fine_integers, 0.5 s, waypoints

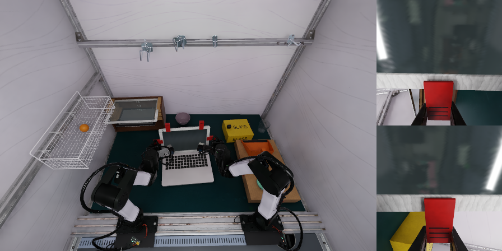R 429 -114 128, 98 6 -17, 17 1 98, 26. L 402 248 129, 98 10 -17, -17 -1 -98, 27. Camera -134 52 890, 66 0 -75, -1 -100 0
42851,-11367,12786,13072,13841,11655,2552,40169,24849,12880,-13822,12613,-10491,2673

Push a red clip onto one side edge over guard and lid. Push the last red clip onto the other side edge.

42709,-11320,12695,13000,14066,11651,5386,40092,24670,12779,-13801,12812,-10577,5432
